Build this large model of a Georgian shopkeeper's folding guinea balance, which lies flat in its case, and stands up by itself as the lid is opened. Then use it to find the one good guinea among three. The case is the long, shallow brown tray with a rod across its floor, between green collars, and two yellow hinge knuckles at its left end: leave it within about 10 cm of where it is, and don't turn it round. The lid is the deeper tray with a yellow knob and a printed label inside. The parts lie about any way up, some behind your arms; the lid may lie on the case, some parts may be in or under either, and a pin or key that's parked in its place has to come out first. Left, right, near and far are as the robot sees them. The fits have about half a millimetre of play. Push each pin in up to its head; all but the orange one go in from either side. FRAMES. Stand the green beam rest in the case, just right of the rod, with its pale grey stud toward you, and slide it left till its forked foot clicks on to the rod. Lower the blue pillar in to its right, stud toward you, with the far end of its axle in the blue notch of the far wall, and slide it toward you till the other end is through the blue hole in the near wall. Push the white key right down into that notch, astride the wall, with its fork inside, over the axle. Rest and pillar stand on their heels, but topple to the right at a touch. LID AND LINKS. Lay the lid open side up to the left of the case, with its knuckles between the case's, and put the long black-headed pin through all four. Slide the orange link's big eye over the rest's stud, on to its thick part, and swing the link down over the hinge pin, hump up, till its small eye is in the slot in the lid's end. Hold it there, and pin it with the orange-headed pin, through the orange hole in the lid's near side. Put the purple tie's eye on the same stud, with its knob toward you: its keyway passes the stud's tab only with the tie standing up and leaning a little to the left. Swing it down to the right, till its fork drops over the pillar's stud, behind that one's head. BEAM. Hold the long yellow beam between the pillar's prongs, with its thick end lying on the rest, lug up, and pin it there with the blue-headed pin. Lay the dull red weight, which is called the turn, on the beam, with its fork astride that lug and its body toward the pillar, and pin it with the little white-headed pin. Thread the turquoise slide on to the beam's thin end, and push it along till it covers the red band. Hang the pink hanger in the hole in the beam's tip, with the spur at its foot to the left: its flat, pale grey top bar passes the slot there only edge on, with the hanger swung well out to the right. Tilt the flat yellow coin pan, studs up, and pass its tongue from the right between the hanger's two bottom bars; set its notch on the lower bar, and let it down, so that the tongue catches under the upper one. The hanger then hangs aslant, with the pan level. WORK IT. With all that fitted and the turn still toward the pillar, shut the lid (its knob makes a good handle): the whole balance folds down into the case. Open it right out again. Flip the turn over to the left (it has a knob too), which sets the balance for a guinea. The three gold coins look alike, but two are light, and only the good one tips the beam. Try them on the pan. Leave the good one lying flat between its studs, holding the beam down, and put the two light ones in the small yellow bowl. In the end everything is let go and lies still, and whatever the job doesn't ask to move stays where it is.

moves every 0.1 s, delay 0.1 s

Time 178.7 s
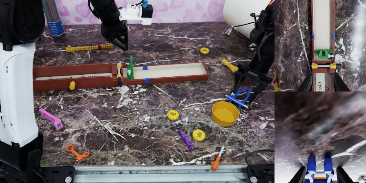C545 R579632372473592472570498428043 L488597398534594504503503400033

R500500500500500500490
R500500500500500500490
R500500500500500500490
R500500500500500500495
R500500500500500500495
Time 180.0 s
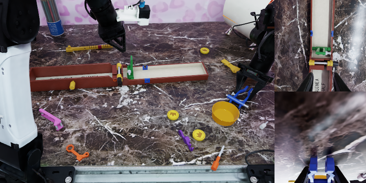C545 R579629373473592471570498428036 L483596394532594505513501401033

R495451503506495502500 L481497492499482501500
R488461502509491504500 L480499493498481501500
R483471500511487506500 L478500492498479501500
R478477503514483507500 L472500488497476502500
R476479505517482508500 L471496487498474502500
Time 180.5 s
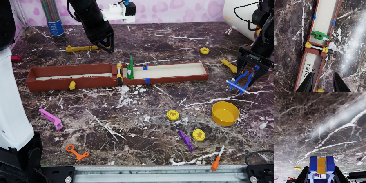C545 R575617376472594479576508435036 L474594389529595511536500407033

R476483508519482509500 L471496488498474502500
R476484511520482509500 L471498488498474502500
R476485514521482509500 L470499488497474502500
R475485515522481510500 L470500487497474502500
R475485515523481510500 L469499486497474502500
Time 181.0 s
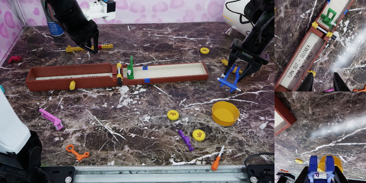C545 R565614378466593489586526455036 L463590384523595519563500422033

R475484516524481510500 L469500484496474502500
R474484517524481510500 L469500483495474502500
R473483518525481510500 L469500482494474502500
R473484518525481510500 L468501481494474503500
R473483518525481510500 L468501481494474503500
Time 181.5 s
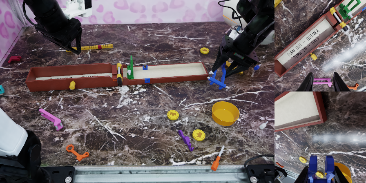C545 R556613381458591501589542481036 L451587379516596523584499446033

R473482518525481511500 L468501480494474503500
R472482519526481511500 L468501480494474502500
R472481519526481511500 L469501480494474502500
R471481519526481512500 L469502480494475502500
R471480519527481512500 L469501480494475503500
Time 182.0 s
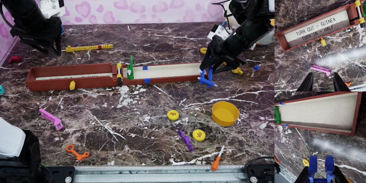C545 R547612384448585509585552509036 L440585373507597525597499475033

R471480519527481512500 L469501479494475503500
R471480518527480512500 L478503484495482502500
R470479519527480512500 L488505490495489502500
R470480518527480512500 L495507494495495501500
R470483517526480512500 L497507496496497501500
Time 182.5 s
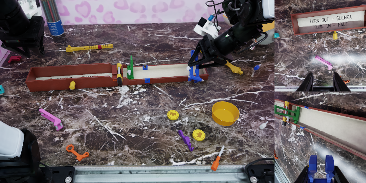C545 R537610388436575515574555538036 L433583369501597523600500495033

R470486517526480512500 L498507497496498501500
R471488516525480512500 L498507498496498501500
R471487516525480512500 L498506498497499501500
R470486516526480512500 L499506499
R470485515526480513500 L499504500
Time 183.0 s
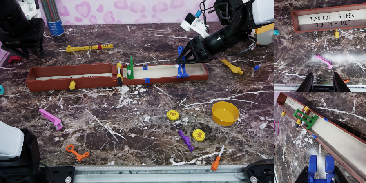C545 R528610392425565515558552563036 L432584368500598521600500496033

R469484516527480513500
R470482516527480513500
R470481517527480513500
R469479518528480514500
R469478518529480514500
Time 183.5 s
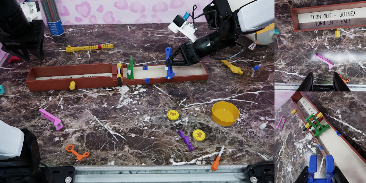C545 R518612395416554510537542583036 L432585368500598520600501497033

R469479517529480514500
R470479516528480514500
R472480515527481514500
R475482514525483513500
R478483511522485512500
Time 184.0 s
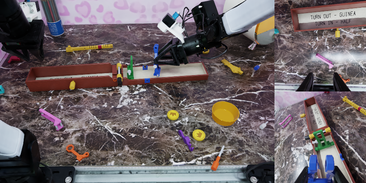C545 R508611399409542503514525596036 L432585368500598520600501497033

R484483509518489510500
R487483508516490509500
R488484508515491508500
R487485509515491508500
R487487507514491508500
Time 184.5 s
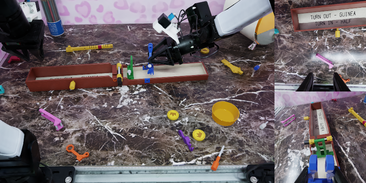C545 R504611401407537498504514599036 L432585368500598520600501497033

R487488507514491508500
R489487507513492507500
R491486506511494506500
R494486505510495506500
R495486504508496505500
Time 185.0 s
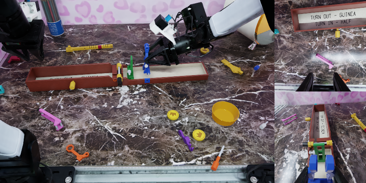C545 R502611401406535495497508600036 L432585368500598520600501497033

R495487505507497505500
R496487505507497505500
R496489505506498504500
R498493503504499503500
R499497502
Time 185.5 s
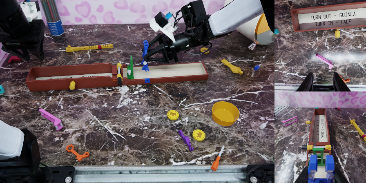C545 R501608402405531494495502600036 L432585368500598520600501497033

hold
hold
hold
hold
hold
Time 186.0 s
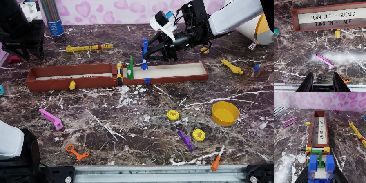C545 R500608403405530495494500600036 L432585368500598520600501497033

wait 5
R501505499499500499500
R501508499499500498500
R501510499
R500511500500500497500
R500511500
R500511500502500497500
R500510501502500497500
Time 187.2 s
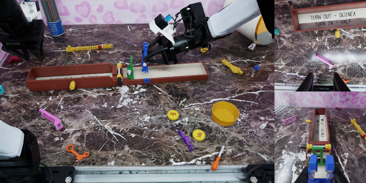C545 R501611402405531494494503600036 L432585368500598520600501497033

R500510501502500497500
R499508501502500497500
R499505501502500498500
R499502501503500498500
R499501502503500498500
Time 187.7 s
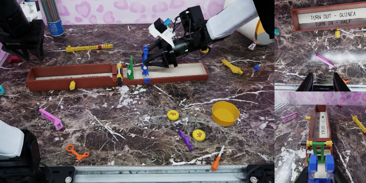C545 R501614402406532493494503600036 L432585368500598520600501497033

R499501502503501498500
hold
hold
hold
R500498501
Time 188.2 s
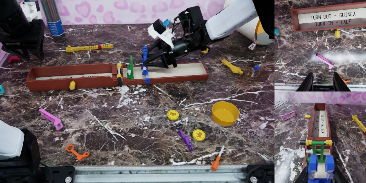C545 R500615402406534494494501600036 L432585368500598520600501497033

R500497501
R500497501
R500497500
R500497500
R500497500
R500497500
R500497500
R500497500
R500497500
R500497500
R500497500
R500497500
R500497500
R500497500
R500497500
R500497500
R500498500
hold
